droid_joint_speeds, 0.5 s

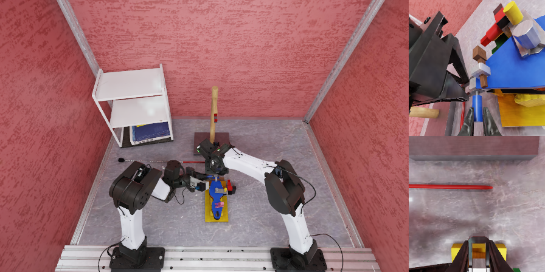R joints 45 124 98 -51 13 43, 357 1 63, 32 0 -95, 1 -100 0, 24. L joints -23 111 32 54 44 69, 325 46 59, 34 -89 -31, -68 -1 -73, 11. Camera -116 57 901, 63 0 -77, 1 -100 1

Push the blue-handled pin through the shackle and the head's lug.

[0.00, 0.00, 0.01, 0.03, -0.05, -0.01, 0.85, -0.04, 0.01, 0.03, 0.01, 0.02, 0.01, 1.00]
